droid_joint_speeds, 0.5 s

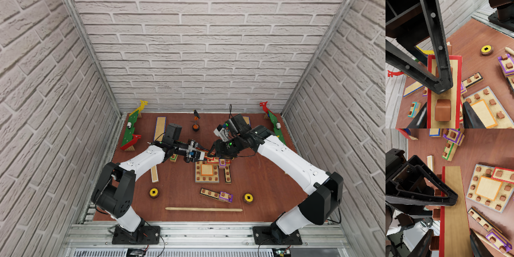R joints 35 91 87 -57 -26 32, 273 -28 236, 9 61 -79, 19 -78 -59, 43. L joints -26 94 62 -10 59 76, 296 5 205, -3 -94 -34, -78 23 -58, 37. Camera -118 65 903, 63 0 -78, 0 -100 0

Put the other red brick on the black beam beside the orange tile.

[0.00, 0.00, 0.00, -0.01, -0.01, 0.00, 0.38, 0.00, 0.00, 0.00, 0.04, 0.00, -0.01, 1.00]
